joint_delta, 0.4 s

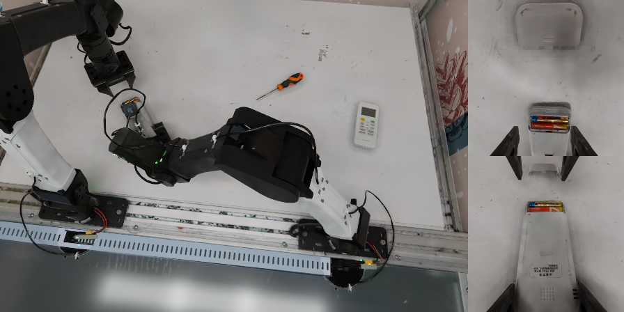R joints 77 130 78 9 34 26, 211 205 14, 67 47 -57, 58 -82 1, 56. L joints -4 104 72 -61 0 -40, 312 282 51, -4 1 -100, 58 -81 -3, 47. Camera -114 -67 719, 38 4 -93, 11 -99 0

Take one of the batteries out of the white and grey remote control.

R500500500500500500489 L475459458517504469499
